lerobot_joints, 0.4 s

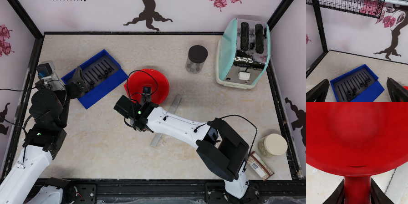R joints 56 118 84 -44 21 58, 296 18 53, 42 -3 -91, -9 -100 -1, 33. L joints -10 61 37 13 -15 -10, 369 279 267, 98 9 -18, 11 -98 14, 93. Camera -1 -4 875, 40 -1 -92, -1 -100 0
{"right_j1.pos": 56.3, "right_j2.pos": 117.6, "right_j3.pos": 84.3, "right_j4.pos": -43.6, "right_j5.pos": 21.1, "right_j6.pos": 58.1, "right_grip.pos": 36, "left_j1.pos": -10.2, "left_j2.pos": 60.8, "left_j3.pos": 36.7, "left_j4.pos": 12.9, "left_j5.pos": -15.3, "left_j6.pos": -10.4, "left_grip.pos": 100}

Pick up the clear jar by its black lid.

{"right_j1.pos": 56.3, "right_j2.pos": 117.6, "right_j3.pos": 84.3, "right_j4.pos": -43.3, "right_j5.pos": 21.1, "right_j6.pos": 58.1, "right_grip.pos": 70, "left_j1.pos": -10.2, "left_j2.pos": 60.8, "left_j3.pos": 36.7, "left_j4.pos": 12.9, "left_j5.pos": -15.3, "left_j6.pos": -10.4, "left_grip.pos": 100}
